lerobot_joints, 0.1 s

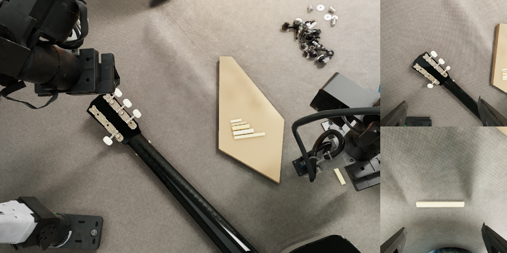R joints 50 94 56 -53 0 -62, 171 -197 47, 0 0 -100, 92 38 0, 91. L joints -33 82 84 -78 -8 -34, 254 265 227, 30 -2 -96, 4 -100 3, 84. Camera 8 -6 706, 32 17 -93, 7 -98 -16
{"right_j1.pos": 50.1, "right_j2.pos": 93.6, "right_j3.pos": 55.9, "right_j4.pos": -52.7, "right_j5.pos": 0.5, "right_j6.pos": -62.4, "right_grip.pos": 99, "left_j1.pos": -32.9, "left_j2.pos": 82.1, "left_j3.pos": 84.1, "left_j4.pos": -77.5, "left_j5.pos": -8.0, "left_j6.pos": -33.9, "left_grip.pos": 92}

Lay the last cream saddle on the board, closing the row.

{"right_j1.pos": 51.0, "right_j2.pos": 95.6, "right_j3.pos": 56.0, "right_j4.pos": -51.9, "right_j5.pos": 0.4, "right_j6.pos": -61.5, "right_grip.pos": 100, "left_j1.pos": -31.3, "left_j2.pos": 79.6, "left_j3.pos": 84.5, "left_j4.pos": -78.5, "left_j5.pos": -8.9, "left_j6.pos": -31.5, "left_grip.pos": 93}
